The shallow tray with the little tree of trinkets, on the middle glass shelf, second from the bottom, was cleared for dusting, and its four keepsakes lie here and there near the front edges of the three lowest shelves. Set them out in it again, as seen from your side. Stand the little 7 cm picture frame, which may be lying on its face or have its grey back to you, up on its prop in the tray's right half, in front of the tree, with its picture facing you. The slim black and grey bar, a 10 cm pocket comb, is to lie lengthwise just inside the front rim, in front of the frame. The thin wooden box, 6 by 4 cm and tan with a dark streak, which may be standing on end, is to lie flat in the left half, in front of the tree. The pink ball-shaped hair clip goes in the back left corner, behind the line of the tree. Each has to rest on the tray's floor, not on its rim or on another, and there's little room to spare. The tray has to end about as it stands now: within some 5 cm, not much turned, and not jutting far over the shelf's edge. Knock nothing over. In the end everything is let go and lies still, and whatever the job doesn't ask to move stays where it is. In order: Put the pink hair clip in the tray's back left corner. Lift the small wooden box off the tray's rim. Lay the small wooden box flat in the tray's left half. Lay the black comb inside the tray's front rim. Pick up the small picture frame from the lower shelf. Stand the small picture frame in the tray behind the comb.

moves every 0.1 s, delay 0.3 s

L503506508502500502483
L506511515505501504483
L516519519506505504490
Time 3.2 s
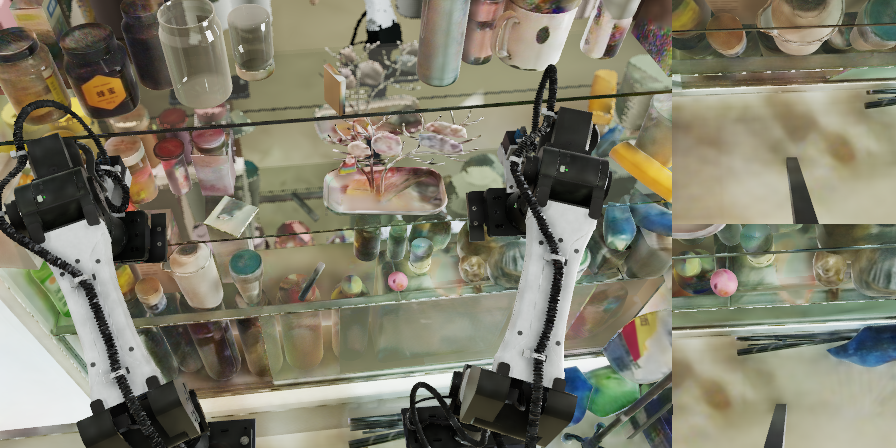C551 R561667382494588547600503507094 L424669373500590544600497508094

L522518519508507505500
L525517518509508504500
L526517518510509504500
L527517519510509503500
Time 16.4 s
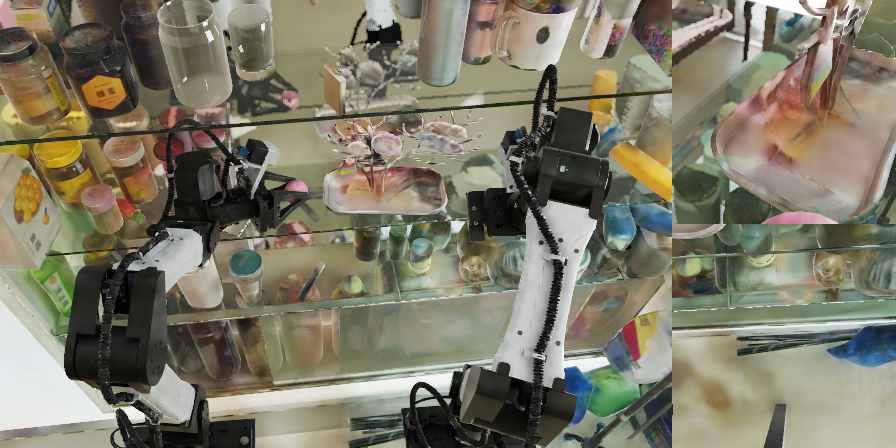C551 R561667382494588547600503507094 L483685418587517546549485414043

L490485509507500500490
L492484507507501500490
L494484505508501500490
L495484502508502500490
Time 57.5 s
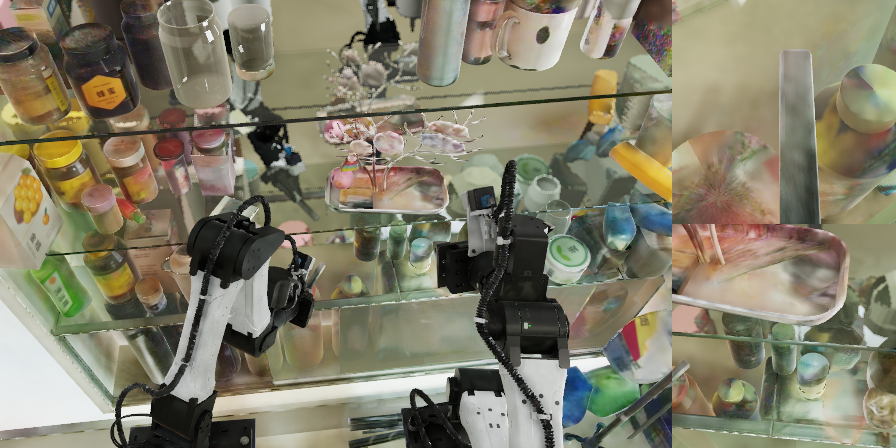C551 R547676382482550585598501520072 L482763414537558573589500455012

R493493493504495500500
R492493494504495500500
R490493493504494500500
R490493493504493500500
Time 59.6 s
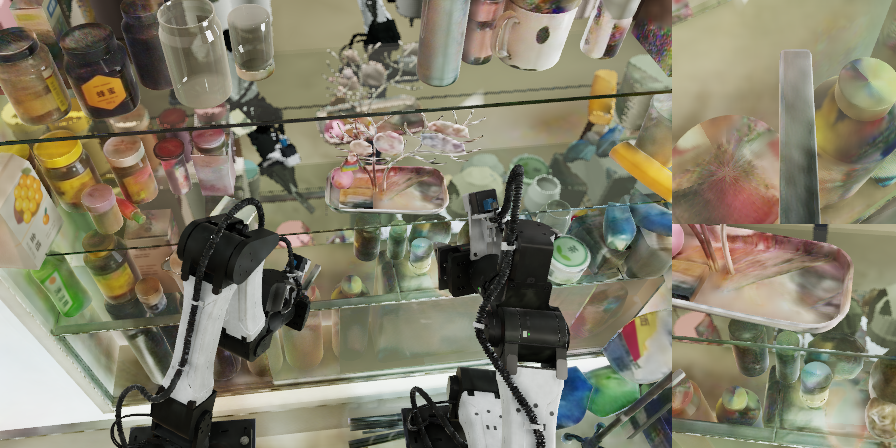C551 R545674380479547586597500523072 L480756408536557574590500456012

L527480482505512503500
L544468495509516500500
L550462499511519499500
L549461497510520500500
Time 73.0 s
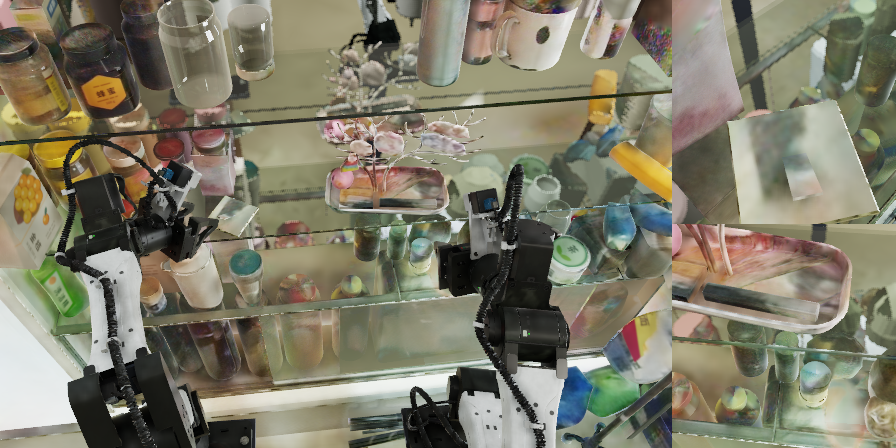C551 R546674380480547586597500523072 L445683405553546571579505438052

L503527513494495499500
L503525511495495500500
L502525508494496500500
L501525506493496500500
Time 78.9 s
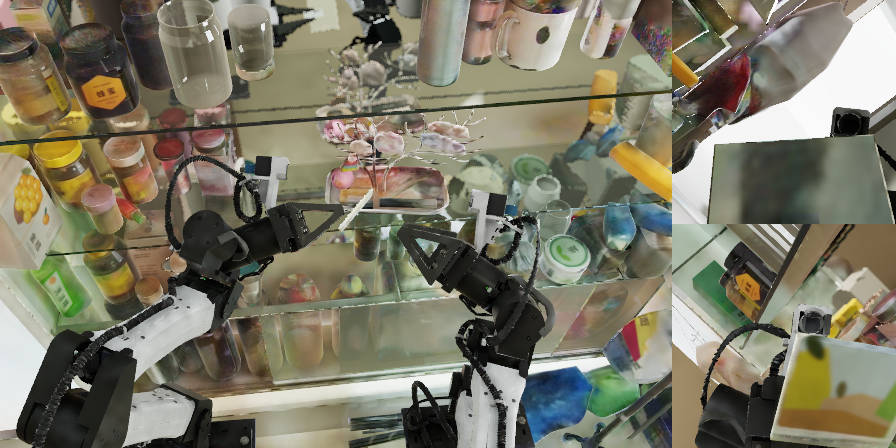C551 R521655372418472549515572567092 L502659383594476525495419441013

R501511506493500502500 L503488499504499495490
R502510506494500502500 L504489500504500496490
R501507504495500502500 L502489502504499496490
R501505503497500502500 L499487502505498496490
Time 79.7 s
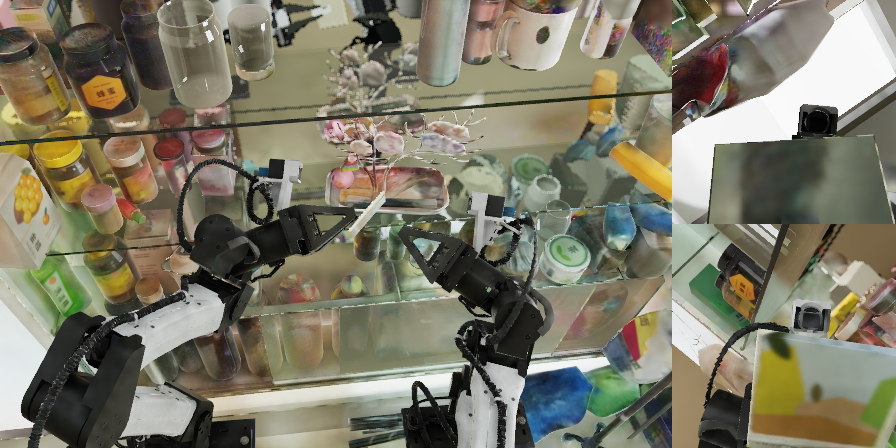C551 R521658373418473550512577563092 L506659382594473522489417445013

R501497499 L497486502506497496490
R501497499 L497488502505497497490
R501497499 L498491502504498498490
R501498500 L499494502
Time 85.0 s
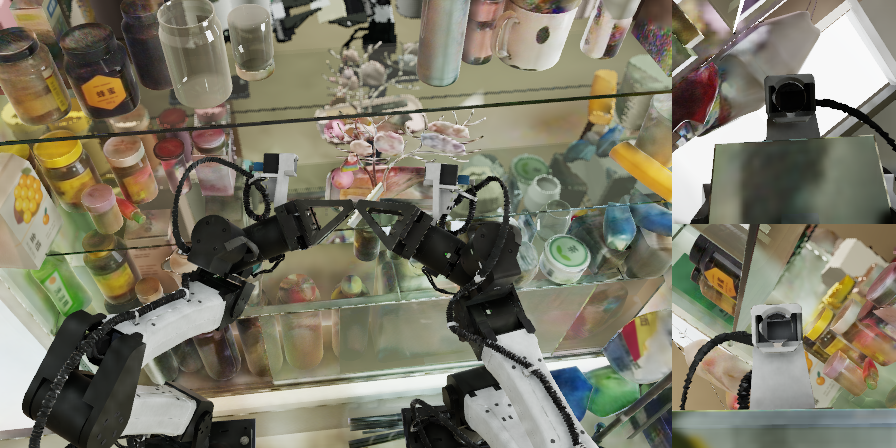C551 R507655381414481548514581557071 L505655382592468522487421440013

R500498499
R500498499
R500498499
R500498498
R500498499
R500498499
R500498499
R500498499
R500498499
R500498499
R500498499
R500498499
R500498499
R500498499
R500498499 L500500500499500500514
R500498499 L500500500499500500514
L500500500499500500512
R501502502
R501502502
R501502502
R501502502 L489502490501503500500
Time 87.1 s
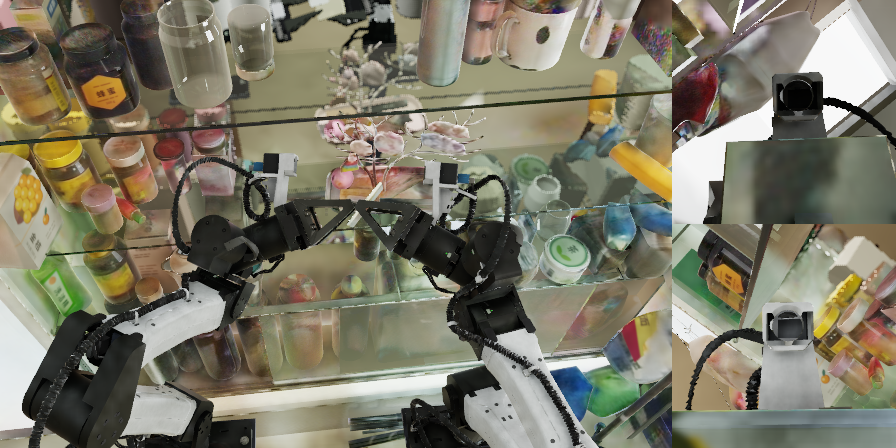C551 R507654381414480546513580559071 L505655382592468522487421440024

R501502502 L478503479502507499500
R501503502 L478503477502508499500
R501503502 L475504488502503499500
R501503502 L473507499501498499500
R505508507498507495490 L479504501501497499500
R509514513498513491490 L489498496503499499500
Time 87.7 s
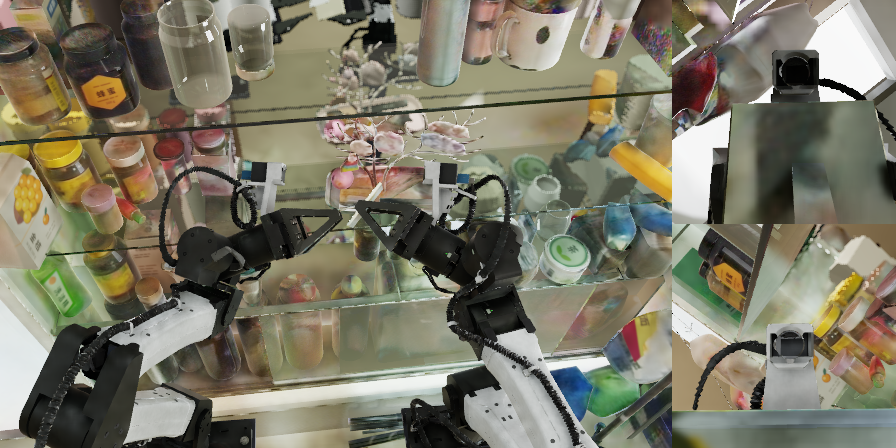C551 R507653381414480546513580559071 L500657380593469520486420441024

R512519516498518486490 L497492491505502498500
R513524517498521482490 L498491491505502498500
R515527516497522479490 L499493493504502498500
R515528514496523477490 L499494494503502499500
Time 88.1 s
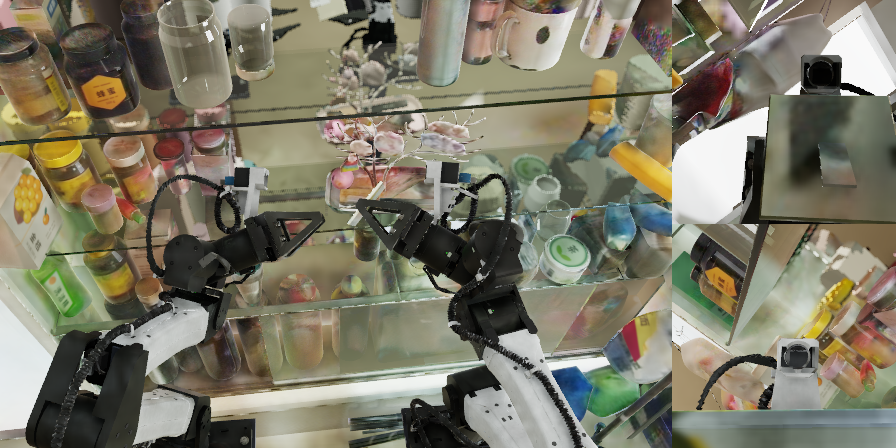C551 R508653382415482550518579559071 L494661382592471525489418443024

R517528512496523475490 L499495495503501499500
R518528511496523474490 L499497497
R519530513496522472490 L499498498
R519532514495522471490
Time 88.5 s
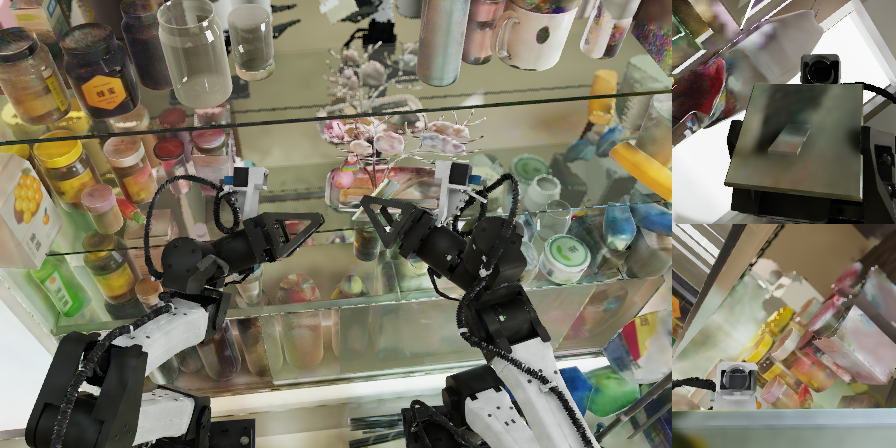C551 R512655384426493566542572555071 L494659380592469523488420441024

R520532514496521470490
R520532514496520469490
R523531515496520469490
R523528514497519469490
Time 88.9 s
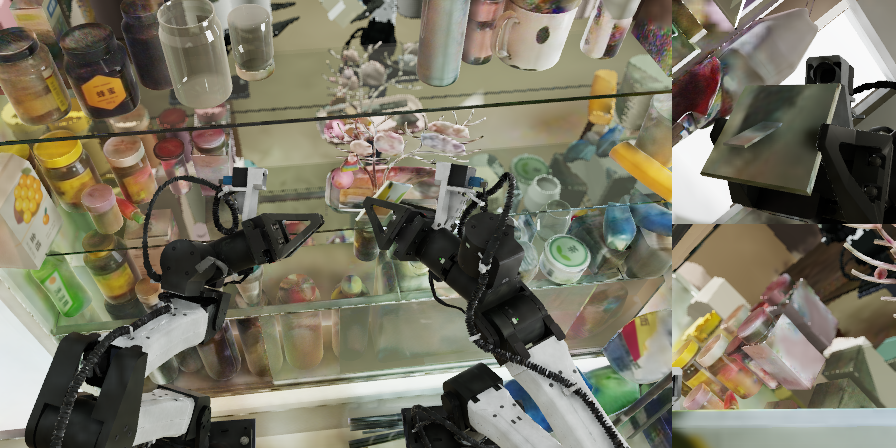C551 R515657385438507578564562545071 L494658379592468522487421440024

R524527513498519469490
R524527512498518469490
R526526512497518469490
R527525512497518469490
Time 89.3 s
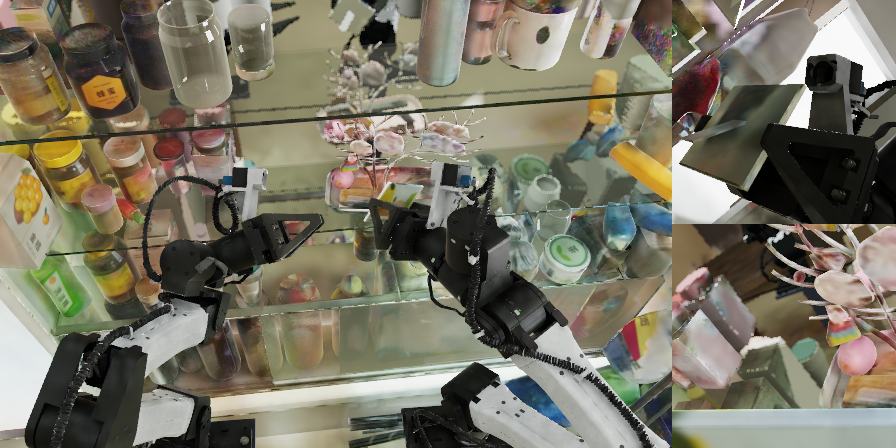C551 R520662389455520587583545533071 L494658379592468522487421440024

R527527510497517469490
R526530507496515471490
R523528505496512474490
R520529503495510476490
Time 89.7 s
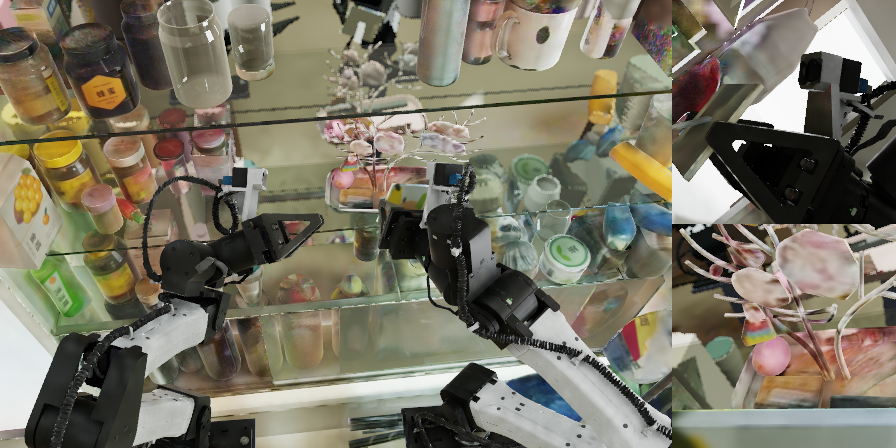C551 R525666392475529592595525518071 L494658379592468522487421440024

R516530502494508478490
R513532501493507480490
R512533501493506481490
R511533500492505481490
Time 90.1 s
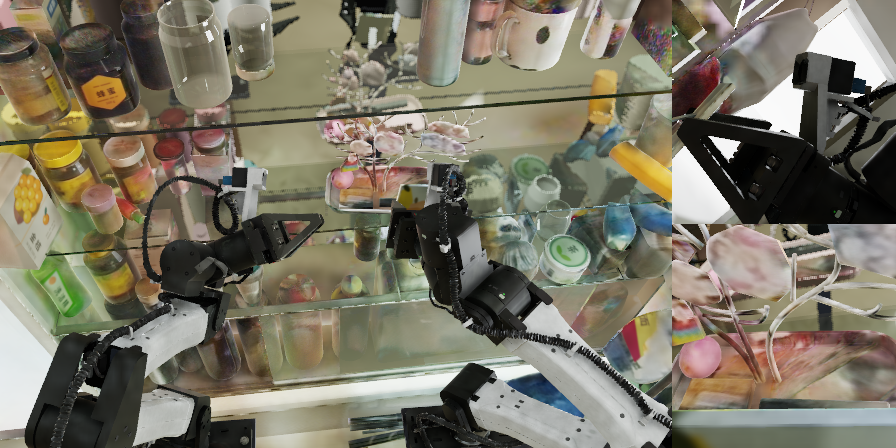C551 R531668394489531595599511508071 L494658379592468522487421440024

R509530500493504483490
R508524500494504486490
R508520501495504489490
R507519501495503490490
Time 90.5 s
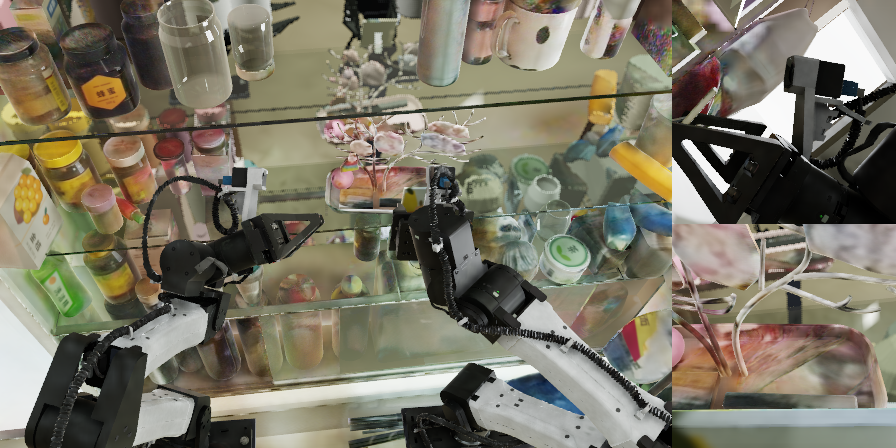C551 R533671395496533594600503503071 L494658379592468522487421440024

R506519500495502490490
R505519500495502490490
R505519500495502490490
R505519500495502491490
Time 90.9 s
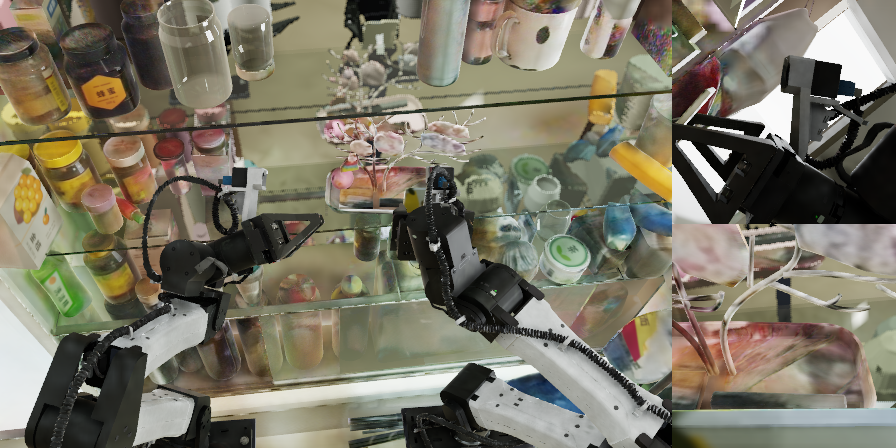C551 R533671395498533594600502502071 L494658379592468522487421440024

R505519500495502491490
R504518499495502492490
R503514499496501493490
R503508499498501496490
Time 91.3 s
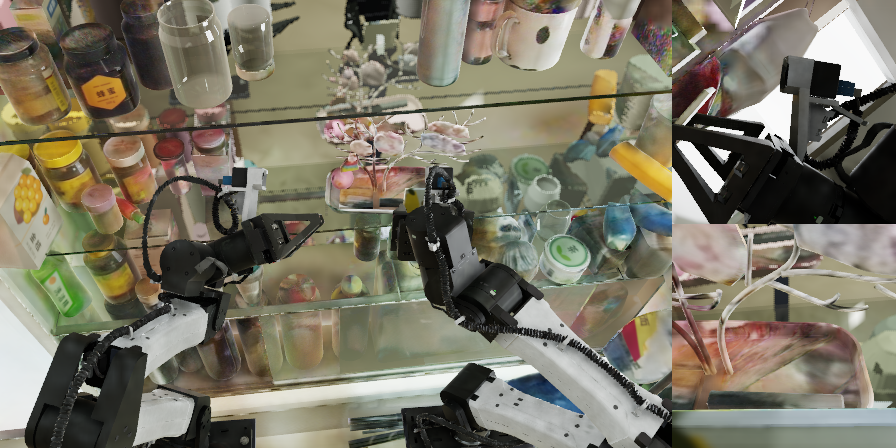C551 R534672395499533594600500501071 L494658379592468522487421440024

R502503499
hold
hold
hold
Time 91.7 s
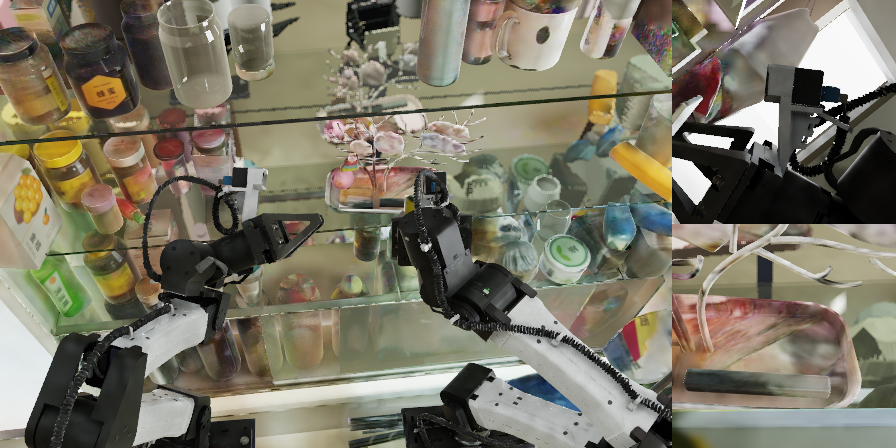C551 R535676395503537593600493499071 L494659379592468522487421440024

hold
R493490508505496503490
R486482517510493505490
R486482529514494506490
R488484538515495507490
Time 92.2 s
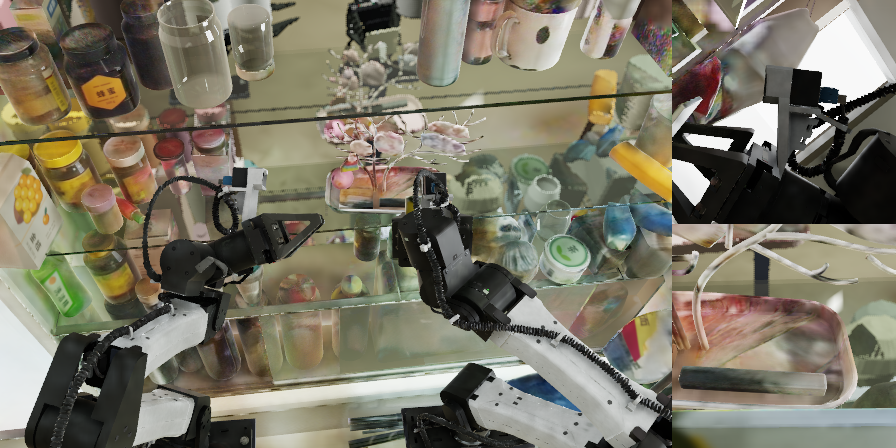C551 R535676395503537593600492499071 L494659379592468522487421440024

R490490540514496505490
R490492538513496504490
R490489534514494505490
R491486532515494505490
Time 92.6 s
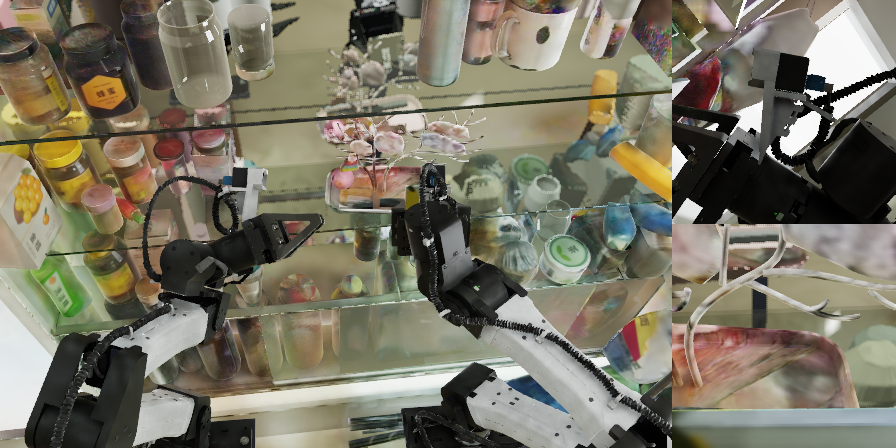C551 R536676402505530595600493498071 L494659379592468522487421440024

R492486530515495505490
R491487530514495505490
R493494525510495503490
R495499520506496502490
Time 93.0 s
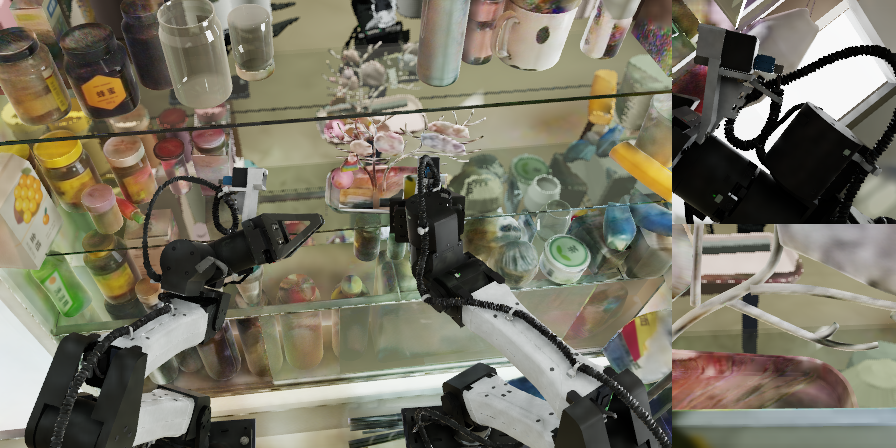C551 R537681414507525597599491495071 L494659379592468522487421440024

R494495512506496503490
R493491508506495503490
R493488505506495504490
R493488505506496504490
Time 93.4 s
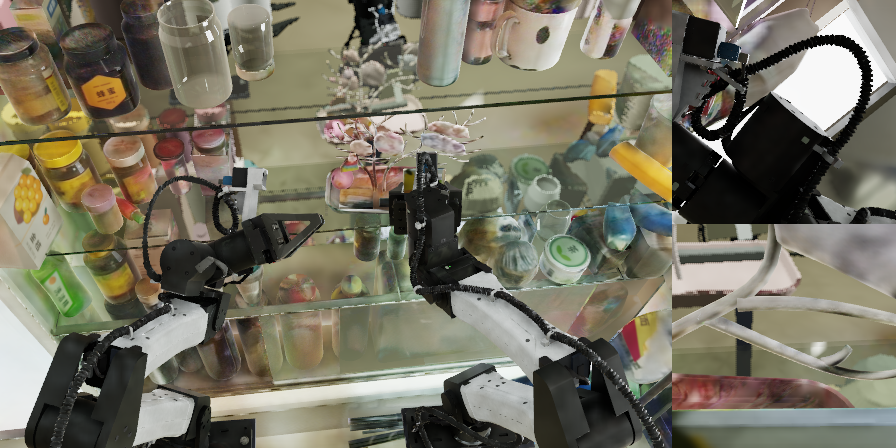C551 R537685419508524597599490494071 L494659379592468522487421440024

R493489505505496504490
R494489505505496503490
R494497510505496504490
R495504515504497504490
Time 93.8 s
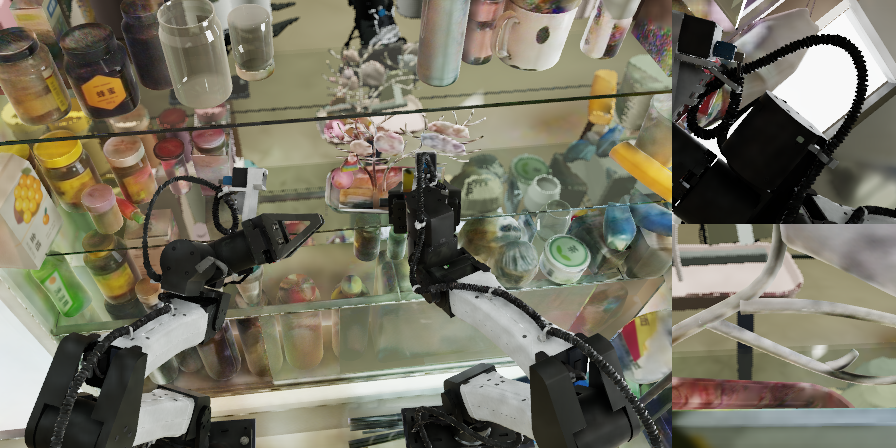C551 R536684420507522597599491495071 L494659379592468522487421440024

R497519511497498502490
R498526505491499502490
R499523500490500502490
R500512498490500503490
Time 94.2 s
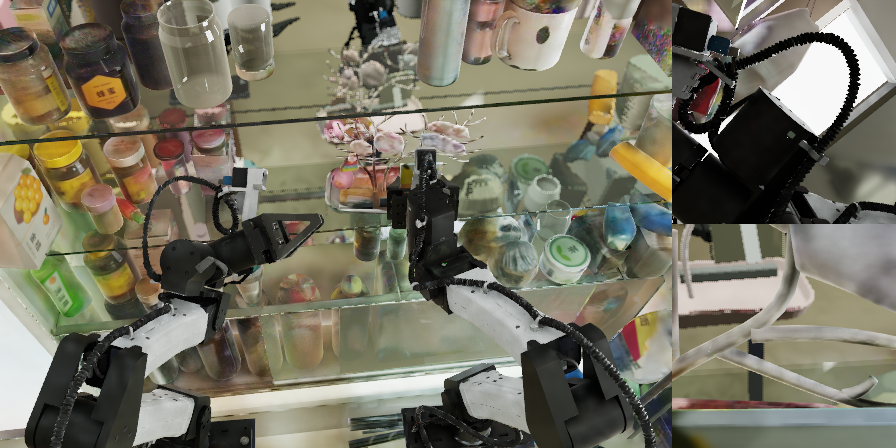C551 R536685423504521598600493497071 L494659379592468522487421440024

R500502498491500503490
R500499498490501503490
R500502497488501503490
R500498499490501503490
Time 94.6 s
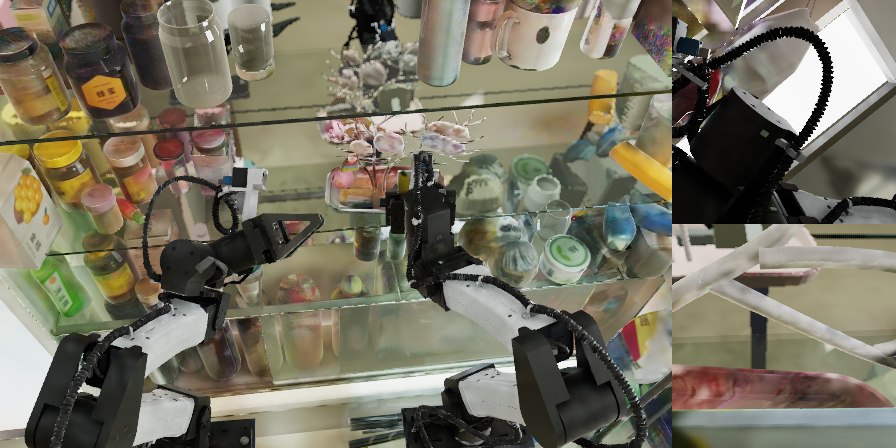C551 R535690423503528596600493498071 L494659379592468522487421440024

R500494501493501503490
R500497501495501502490
R500502500496500501490
R500507499496500500490
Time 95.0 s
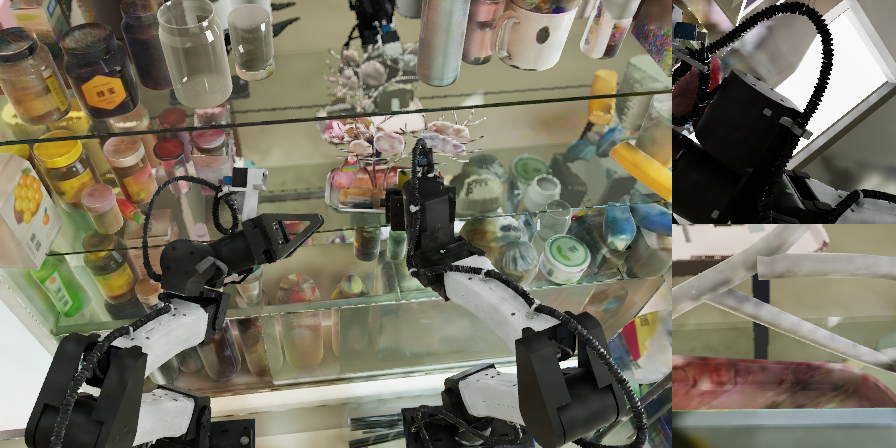C551 R535690423503535594600494499071 L494659379592468522487421440024

R501505499497500500490
R501505499
R501505499
R501505499497501500516
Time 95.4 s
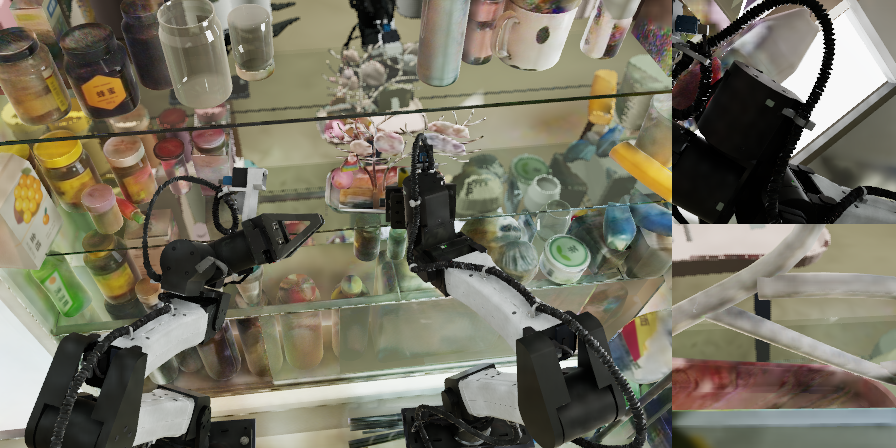C551 R535690424503536593600494500071 L494659379592468522487421440024

R501505499497501500516
R501505499497501500512
R501504499
R501504499
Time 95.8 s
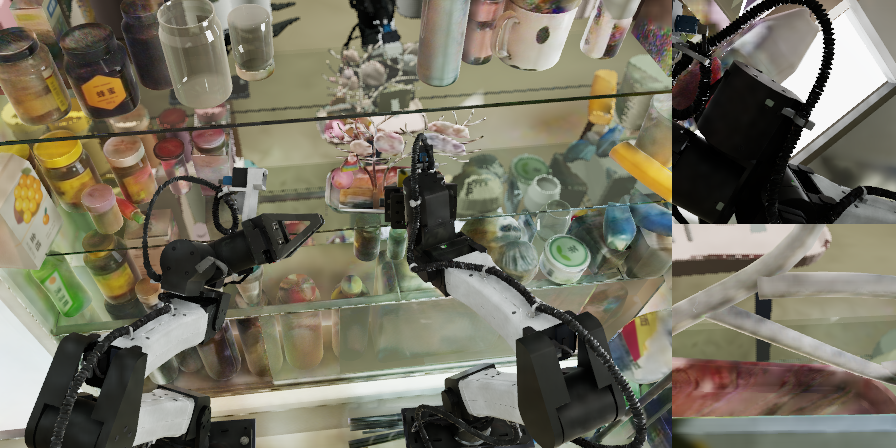C551 R535690424503536593600494500085 L494659379592468522487421440024

R500502499
hold
R500498500
R499496501
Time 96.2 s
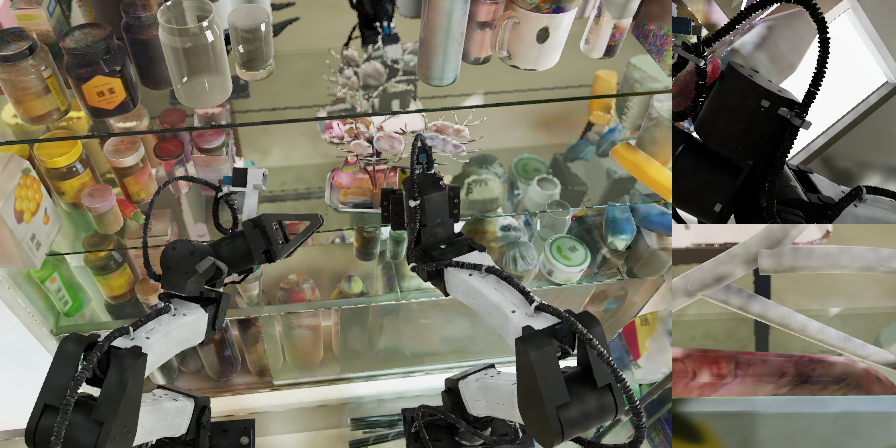C551 R535691423503538592600493500086 L494659379592468522487421440024

R499496501
R499496501
R499498501
R499498501
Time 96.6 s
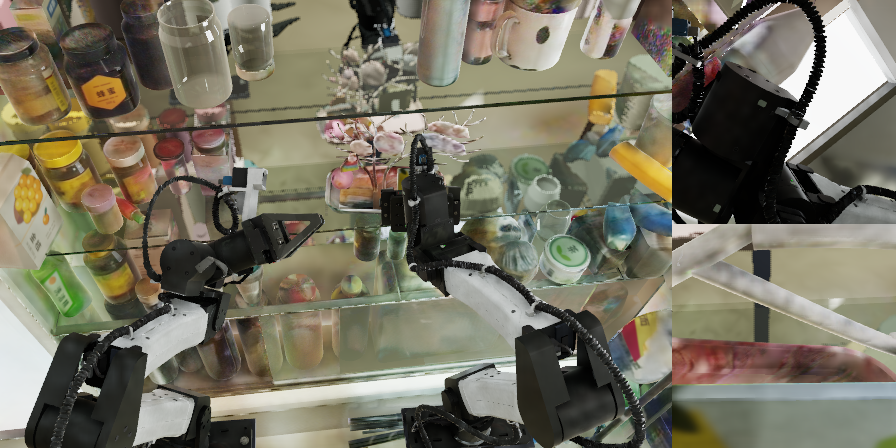C551 R535691423503539592600494499086 L494659379592468522487421440024

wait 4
R503495488498502499500
R507492476495503498500
R513489463494506496500
R518487455495509495500
R518494461495509495500
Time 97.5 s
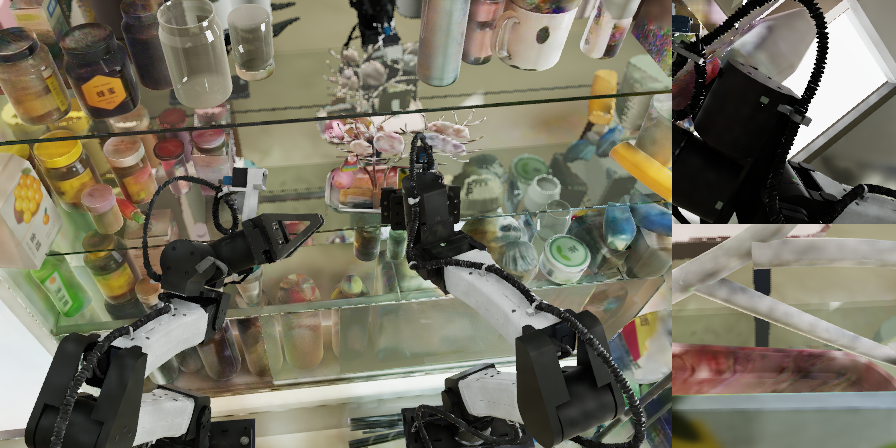C551 R535691422503541591600494499086 L494659379592468522487421440024

R517496461496509495507 L500499500500500500540
R514494461497508496507 L500500500500500500540
R512489461499506497500 L500500500500500500540
R513486465501506497500 L500500500500500500531
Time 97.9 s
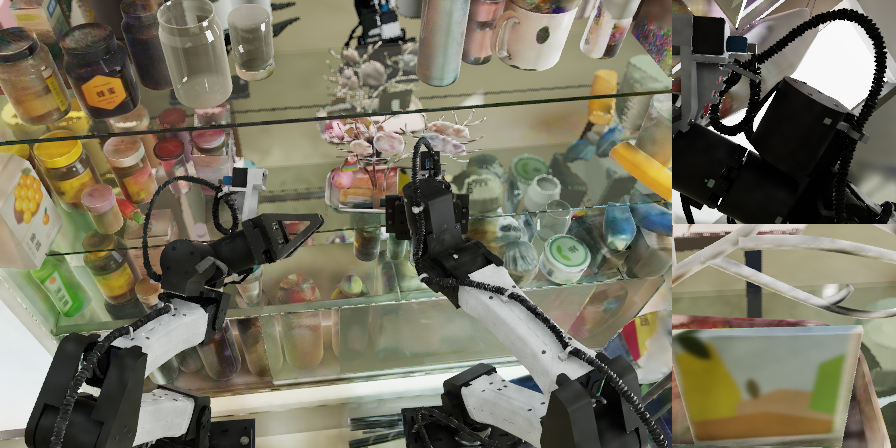C551 R537685411507542590600492495089 L494659379592468522487421440042

R515493476500507497500 L500500500500500500522
R509497482500504497500 L500499500500500500508
R505497486500502498500
R500494487501499499500
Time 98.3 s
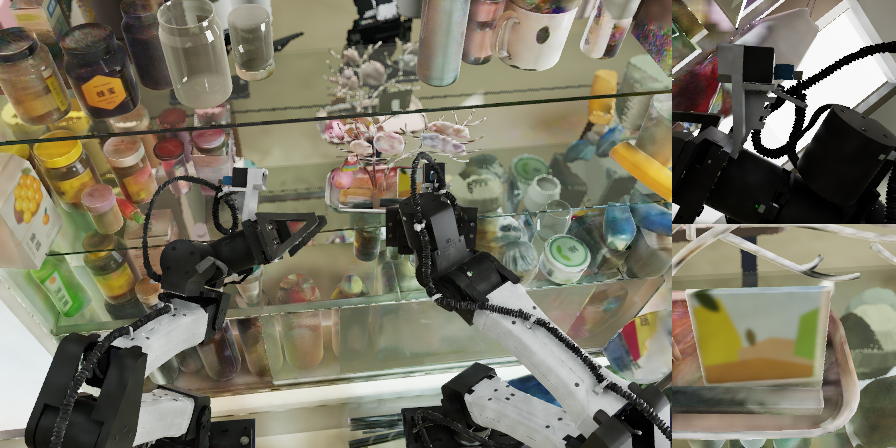C551 R537680401507541591600493495092 L494659379592468522487421440090

R501491489503500499500
R502492490503500499500
R502494491502500499500
R502494491502500499500
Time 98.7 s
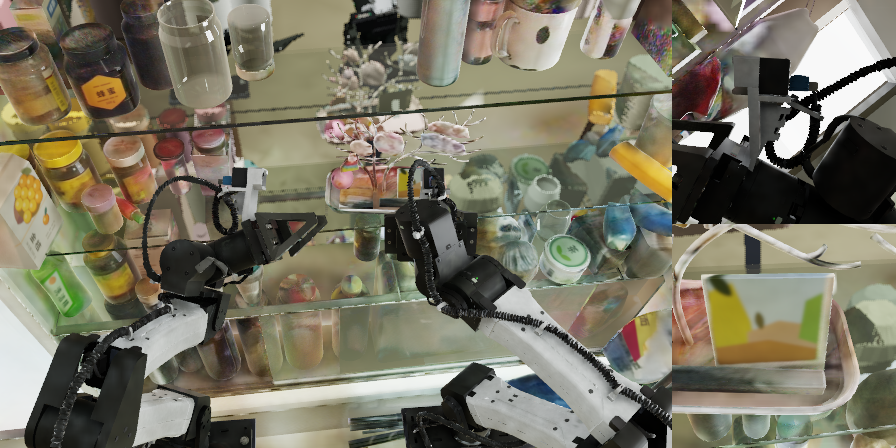C551 R536679398506541591600493497092 L494659379592468522487421440090

R502493492502500499500
R503494492
R506496494
R507498495502502499500
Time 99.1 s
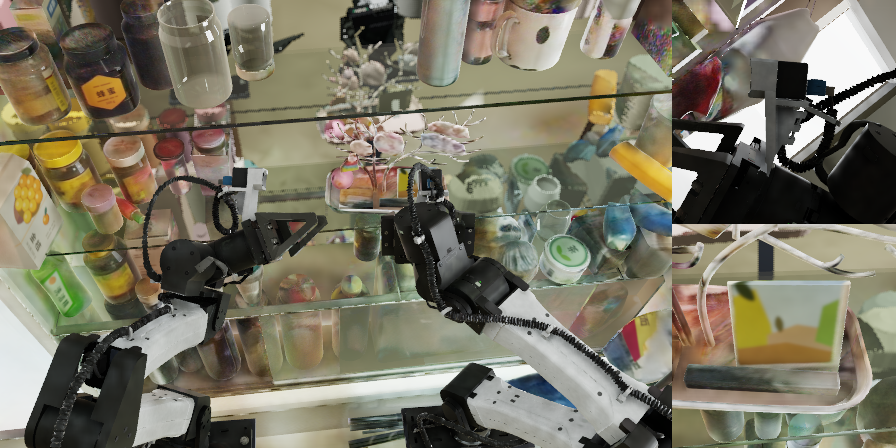C551 R533677396502540592600494501092 L494659379592468522487421440090

R508499496501503499500
R508500496501503499500
R507501496501503498500
R506501497
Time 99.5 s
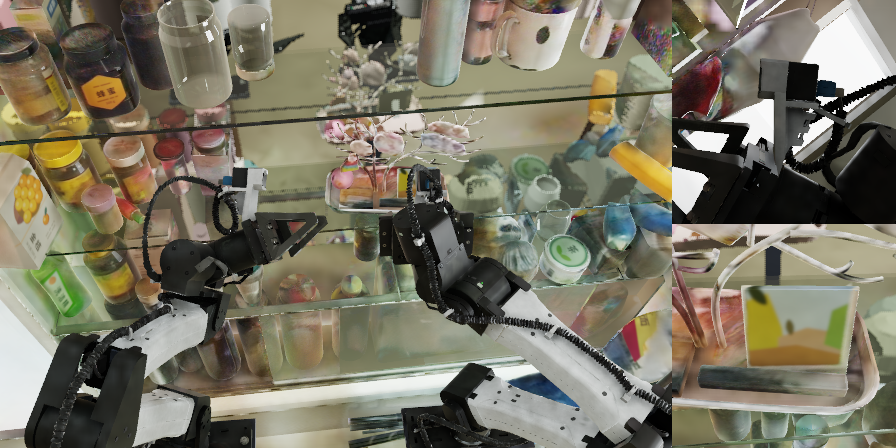C551 R533676396501539592600495502092 L494659379592468522487421440090

R504501498
R503503499
R501504499
R500504500
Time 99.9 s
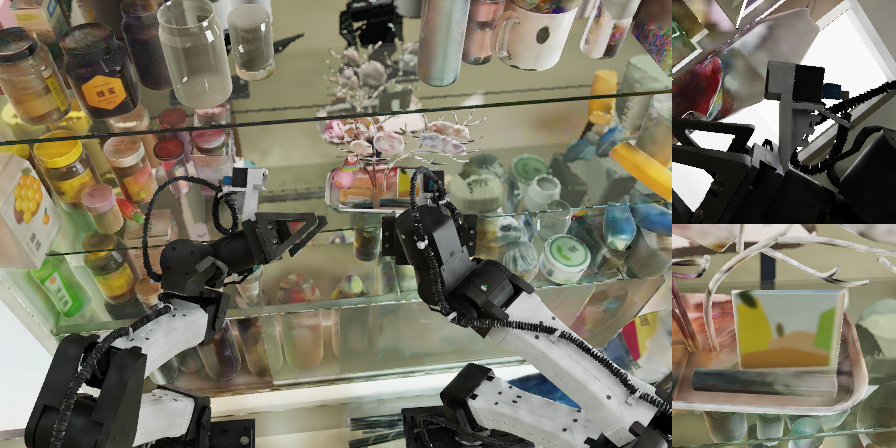C551 R534675395502537593600495500092 L494659379592468522487421440090

R499504500
R499503500
R499503500
R500503500
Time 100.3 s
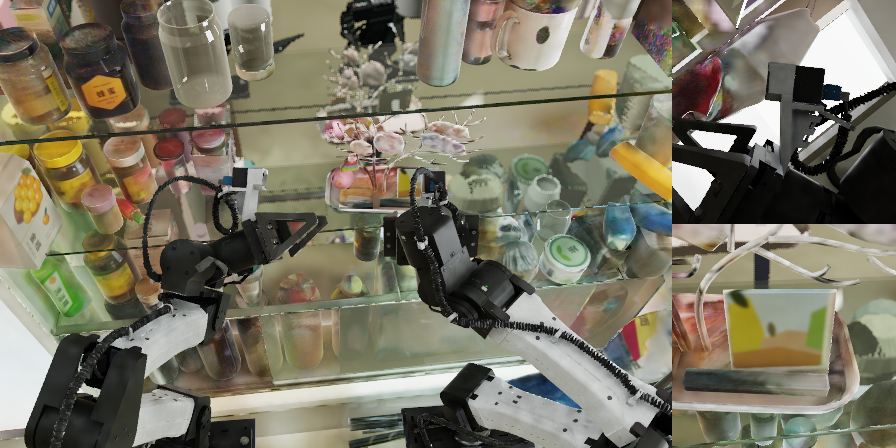C551 R535676395504537593600493499092 L494659379592468522487421440090

R500503500
R500502500
hold
hold
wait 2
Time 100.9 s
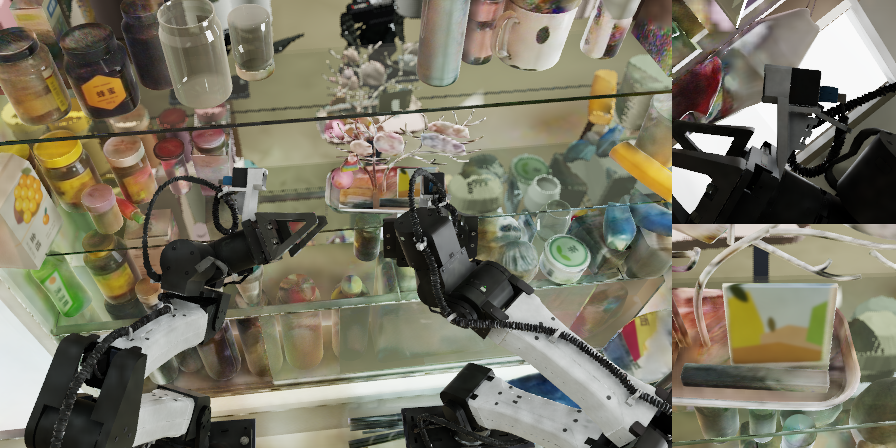C551 R535676395504538592600493499092 L494659379592468522487421440090

hold
hold
hold
hold
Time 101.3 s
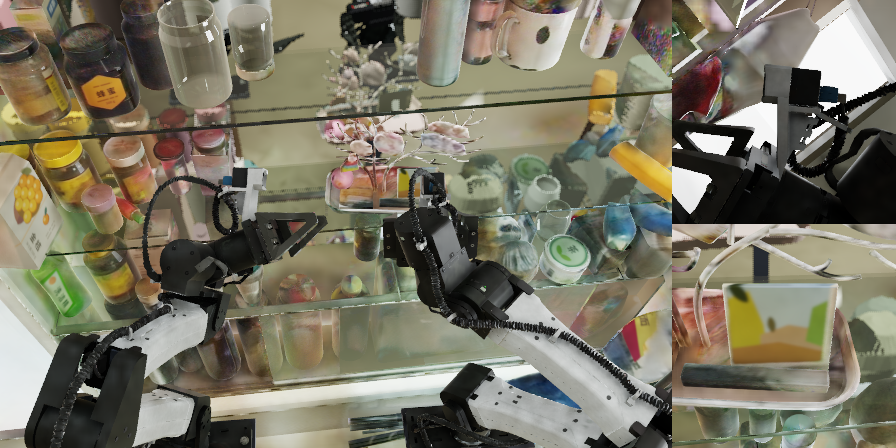C551 R535676395504538592600493499092 L494659379592468522487421440090

hold
hold
hold
hold
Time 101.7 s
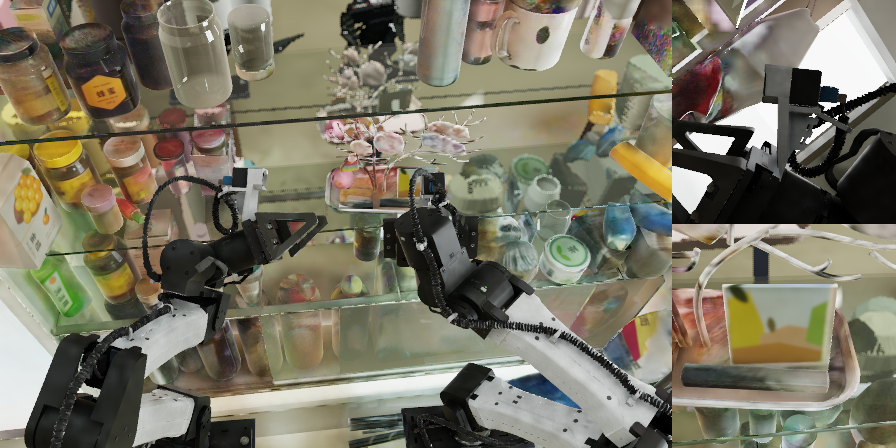C551 R535676395504538592600493499092 L494659379592468522487421440091

hold
hold
hold
hold
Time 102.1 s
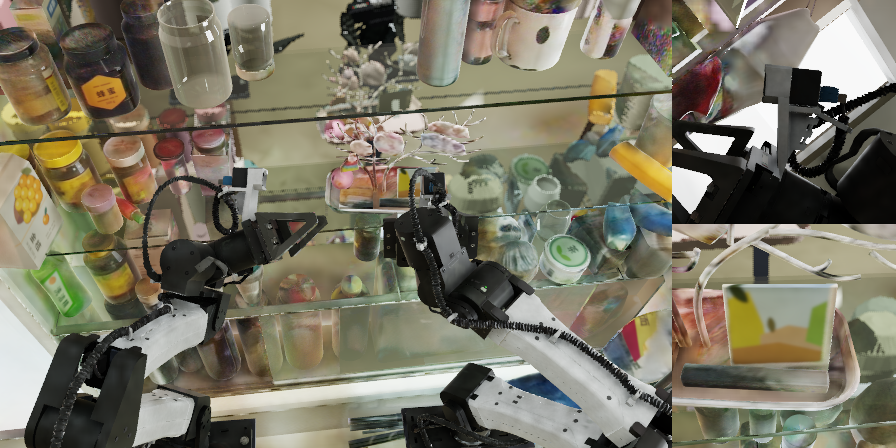C551 R535676395504538592600493499092 L494659379592468522487421440091

done
